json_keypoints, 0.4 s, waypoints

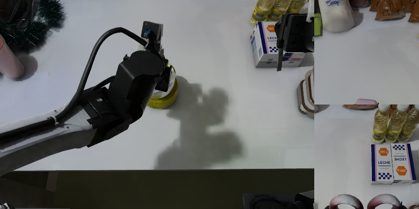R 360 -299 268, 75 -5 -66, -6 -100 1, 60. L 365 -16 195, 88 -32 -36, -34 -94 1, 15. Camera 9 -7 699, 41 0 -91, -5 -100 -2
{"right": {"points": [269.3, -293.5, 346.3, 361.9, -259.5, 267.1, 357.4, -339.4, 267.9]}, "left": {"points": [259.8, 22.7, 238.1, 359.0, -32.0, 194.7, 370.8, 0.7, 194.5]}}

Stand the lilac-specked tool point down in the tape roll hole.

{"right": {"points": [269.2, -293.5, 346.2, 360.7, -279.8, 267.3, 358.4, -319.2, 267.7]}, "left": {"points": [265.9, 19.7, 189.5, 366.8, -25.9, 142.1, 373.4, -7.0, 142.3]}}
